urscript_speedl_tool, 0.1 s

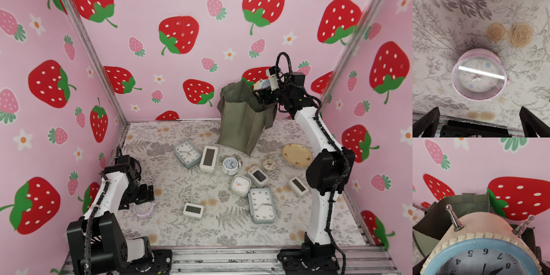R 244 554 746, -40 35 84, 90 1 43, 82. L -292 795 326, 1 100 0, 96 -1 26, 95. Camera 886, -2 76 65, 100 2 0

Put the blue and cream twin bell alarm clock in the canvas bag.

speedl(in_tool([-0.013, 0.004, 0.001, 0.01, -0.05, 0.01]), a=5) # right
rq_move(0) # right
speedl(in_tool([0.000, 0.000, 0.000, 0.00, 0.00, 0.00]), a=5) # left
rq_move(0) # left
